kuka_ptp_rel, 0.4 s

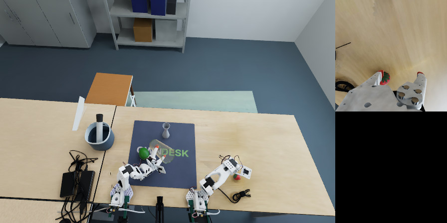R joints 48 -12 20 70 33, 129 -357 71, 11 -24 -96, 92 -35 19, 54. L joints 46 14 64 -77 35, 181 -6 73, 66 -75 -5, -42 -32 -85, 71. Camera -138 -23 971, 55 0 -83, 5 -100 3

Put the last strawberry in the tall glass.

R: PTP_REL {A1 7.09, A2 6.98, A3 -4.30, A4 0.17, A5 6.26}
R: GRIP(55.4)
L: GRIP(29.6)
